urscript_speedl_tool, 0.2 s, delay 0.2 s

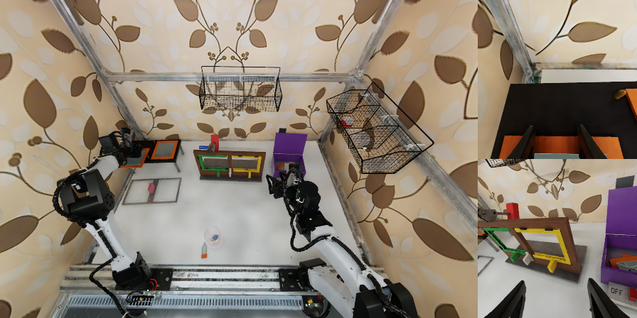R 147 599 394, -41 21 89, 90 26 36, 62. L -543 669 626, -2 54 84, 100 2 1, 40. Camera 801, 0 78 63, 100 0 0

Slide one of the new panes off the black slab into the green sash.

speedl(in_tool([0.000, 0.000, 0.000, 0.00, 0.00, 0.00]), a=5) # right
rq_move(94) # right
speedl(in_tool([0.009, 0.000, -0.008, 0.02, -0.01, -0.02]), a=5) # left
rq_move(151) # left
